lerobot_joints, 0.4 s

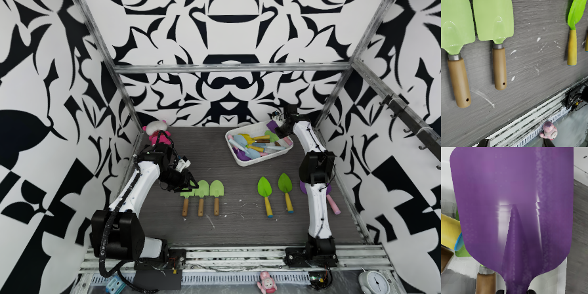R joints 2 147 143 -57 3 -25, 611 -293 94, 49 -3 -87, 38 -89 24, 17. L joints -6 81 67 -72 40 -6, 236 176 173, -1 -63 -77, 0 -77 63, 38. Camera -120 64 884, 63 -1 -78, -1 -100 0
{"right_j1.pos": 2.3, "right_j2.pos": 146.8, "right_j3.pos": 143.0, "right_j4.pos": -56.6, "right_j5.pos": 2.7, "right_j6.pos": -25.3, "right_grip.pos": 18, "left_j1.pos": -5.6, "left_j2.pos": 81.1, "left_j3.pos": 67.0, "left_j4.pos": -71.7, "left_j5.pos": 39.6, "left_j6.pos": -5.9, "left_grip.pos": 40}

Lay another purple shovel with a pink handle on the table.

{"right_j1.pos": 2.7, "right_j2.pos": 143.9, "right_j3.pos": 143.6, "right_j4.pos": -58.0, "right_j5.pos": 2.8, "right_j6.pos": -25.3, "right_grip.pos": 0, "left_j1.pos": -5.6, "left_j2.pos": 81.1, "left_j3.pos": 67.0, "left_j4.pos": -71.7, "left_j5.pos": 39.6, "left_j6.pos": -5.9, "left_grip.pos": 39}
